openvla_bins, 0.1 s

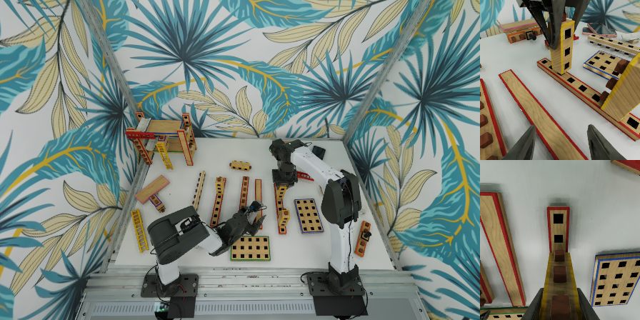R 188 121 929, 1 66 75, 100 0 0, 31. L 80 225 880, 65 -30 70, 72 55 -43, 53. Camera 896, 2 -62 -78

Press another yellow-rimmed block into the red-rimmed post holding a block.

128 130 131 126 129 127 0 128 128 128 128 128 128 147
